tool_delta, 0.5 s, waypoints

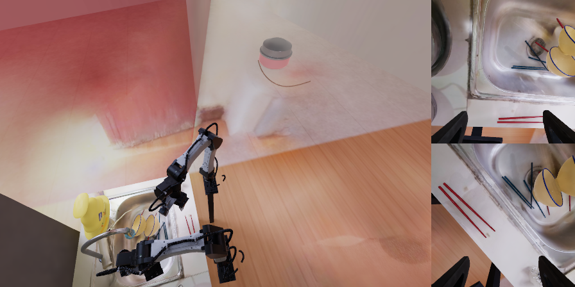R -210 1024 379, -11 95 -30, -91 3 41, 77. L -277 1013 127, -14 99 6, -42 -11 90, 87. Camera 1334, 0 79 61, 100 0 0

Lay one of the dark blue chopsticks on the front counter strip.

R455604387476511553517 L504553646492472451487
